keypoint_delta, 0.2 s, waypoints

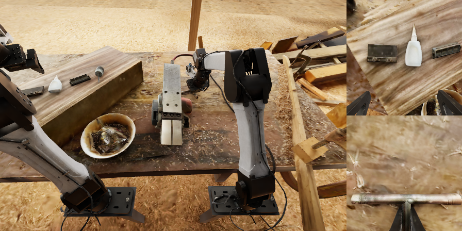R 115 547 605, -12 94 31, 93 0 38, 13. L -487 296 411, -17 91 39, 91 0 41, 94. Camera 561, 1 78 63, 100 -1 0

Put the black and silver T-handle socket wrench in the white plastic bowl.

R508473499511500501488501492 L500500500504500502496500498
